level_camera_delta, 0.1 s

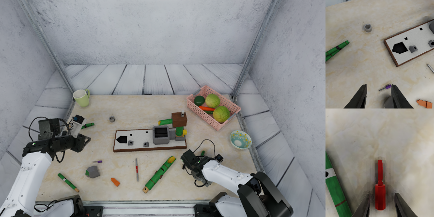R 221 863 304, 40 87 30, 61 0 -79, 35. L -366 691 408, 25 74 62, 93 0 -37, 38. Camera 881, 0 76 65, 100 0 0

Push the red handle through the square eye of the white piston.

R499504503500498500499 L500500500500500500501
